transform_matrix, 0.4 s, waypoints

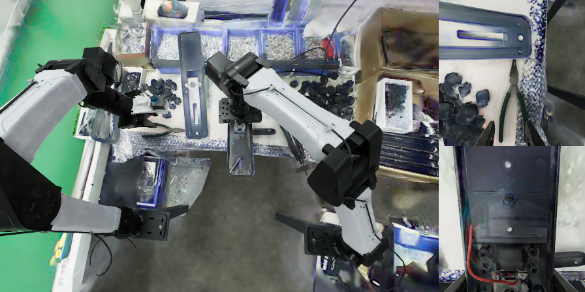R 341 8 53, 2 -4 -100, 6 -100 4, 74. L 311 271 83, 1 -43 -90, -100 -5 1, 35. Camera 106 28 639, 24 6 -97, 8 -100 -4
right matrix: 0.998 0.058 0.025 0.341 0.059 -0.998 -0.036 0.008 0.023 0.038 -0.999 0.053; gripper: 0.074
left matrix: 0.050 -0.999 0.015 0.311 -0.903 -0.051 -0.427 0.271 0.427 0.008 -0.904 0.083; gripper: 0.035

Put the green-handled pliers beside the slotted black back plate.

right matrix: 0.998 0.058 0.014 0.338 0.059 -0.997 -0.046 0.007 0.012 0.046 -0.999 0.060; gripper: 0.094
left matrix: 0.049 -0.999 0.018 0.309 -0.904 -0.052 -0.424 0.251 0.424 0.005 -0.906 0.057; gripper: 0.036
